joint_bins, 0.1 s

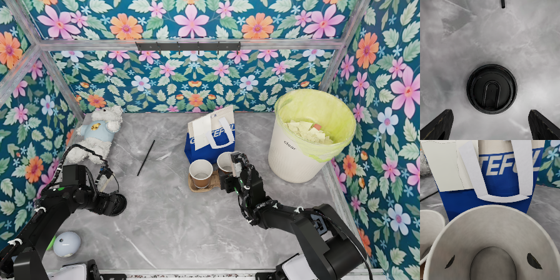R joints 27 83 26 38 5 3, 365 -138 119, 87 35 -35, 36 -93 -2, 76. L joints 9 69 40 -39 12 26, 261 313 73, 39 -13 -91, -33 -94 -1, 86. Camera -113 -57 895, 62 -1 -78, -1 -100 0

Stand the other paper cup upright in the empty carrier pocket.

128 128 128 128 128 128 208 128 128 128 128 128 128 238
